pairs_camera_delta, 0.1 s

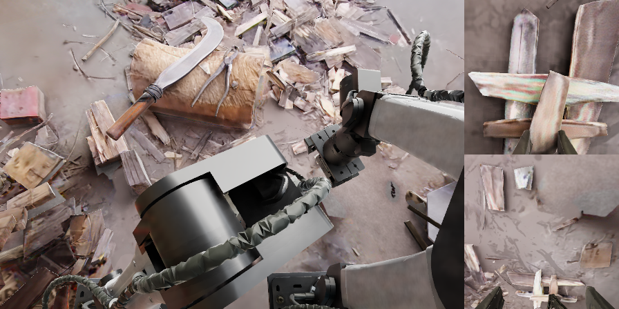R 192 22 608, -7 32 95, 44 86 -26, 69. L 22 157 679, -15 16 97, 87 -44 21, 24. Camera 725, 2 -36 -93

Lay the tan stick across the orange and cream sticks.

R: position x=+0 y=+0 z=+0 grip=+1 | L: position x=+0 y=+1 z=+2 rotation rx=+0.1 ry=+0.2 rz=-0.1 grip=-24
